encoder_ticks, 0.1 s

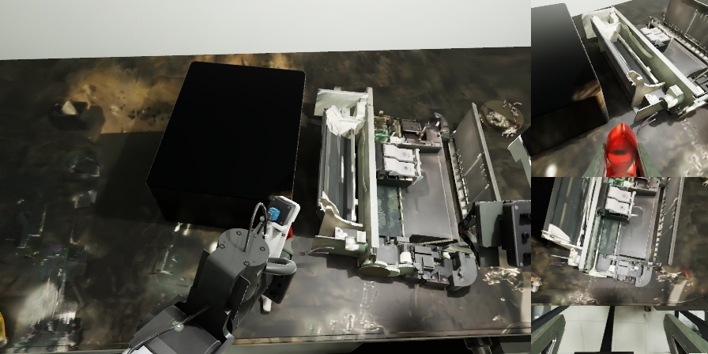R joints -13 76 97 -83 -6 -11, 275 -275 302, 48 0 -88, 0 -100 0, 92. L joints -37 76 46 -1 -3 -2, 326 -10 173, 71 -48 -52, -56 -83 0, 26. Camera 100 24 699, 55 -2 -83, -4 -100 0
1899,2918,3157,1104,1978,1917,92,1622,2908,2567,2035,2017,2027,26

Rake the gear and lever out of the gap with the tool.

1899,2918,3157,1104,1978,1917,92,1645,2887,2631,1987,2035,2040,0
